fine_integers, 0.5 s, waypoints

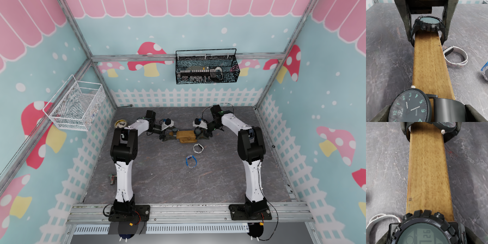R 433 -62 76, -4 75 -67, 100 3 -3, 70. L 433 89 83, -1 -92 -38, -100 1 1, 74. Camera -112 34 888, 62 0 -78, -1 -100 0
43310,-6246,7566,-16948,-17277,-7317,7032,43316,8914,8278,14901,-14868,9818,7406

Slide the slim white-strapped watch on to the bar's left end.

43564,-5358,6794,-17025,-17348,-7348,5998,43518,7532,8135,14731,-15680,10442,6292
